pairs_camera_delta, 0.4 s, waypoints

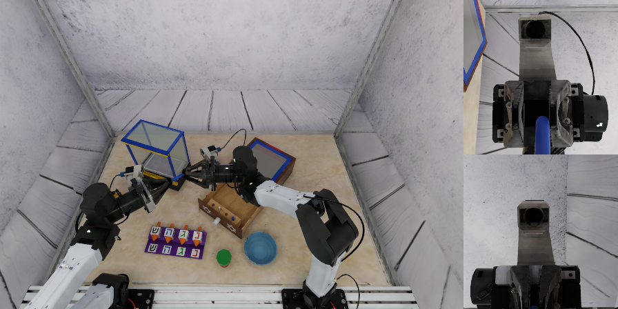R -139 61 744, -100 1 -2, -1 67 74, 23. L -190 83 715, 80 -44 41, 2 -66 -75, 8. Camera 879, 0 -65 -76

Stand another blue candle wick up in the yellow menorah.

R: position x=-12 y=+15 z=+30 rotation rx=+22.9 ry=+0.2 rz=-1.4 grip=+5 | L: position x=-74 y=-78 z=+32 rotation rx=-19.9 ry=-17.0 rz=-12.2 grip=-5
